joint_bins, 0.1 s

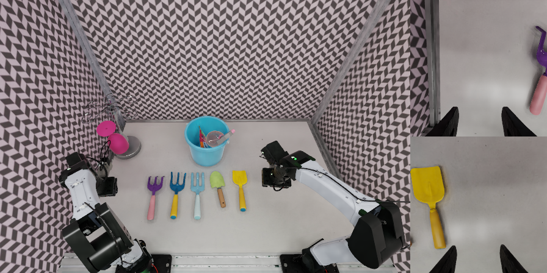R joints 26 83 66 -60 8 30, 276 -193 126, 24 -2 -97, -9 -100 0, 51. L joints 39 81 65 -60 8 33, 239 464 129, 25 2 -97, 9 -100 0, 51. Camera -106 69 884, 64 1 -77, 0 -100 -1

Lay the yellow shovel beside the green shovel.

done
